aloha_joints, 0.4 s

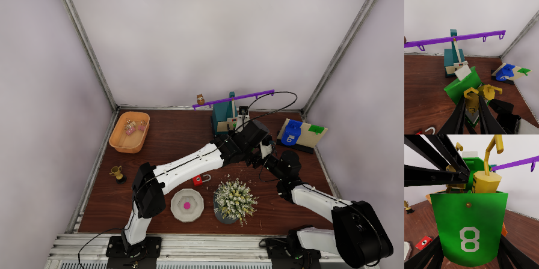R joints 16 73 24 43 -23 -1, 347 -140 198, 78 61 -11, 61 -79 -2, 70. L joints -60 113 111 -34 -38 -36, 357 -109 283, 85 -24 -47, -17 -97 18, 21. Camera -147 63 894, 62 -1 -79, 0 -100 2
[-1.040, 1.973, 1.936, -0.587, -0.661, -0.631, 0.23, 0.276, 1.275, 0.426, 0.745, -0.396, -0.017, 0.75]

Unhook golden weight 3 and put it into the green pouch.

[-1.040, 1.973, 1.936, -0.585, -0.661, -0.629, 0.35, 0.283, 1.273, 0.423, 0.748, -0.383, -0.016, 0.64]
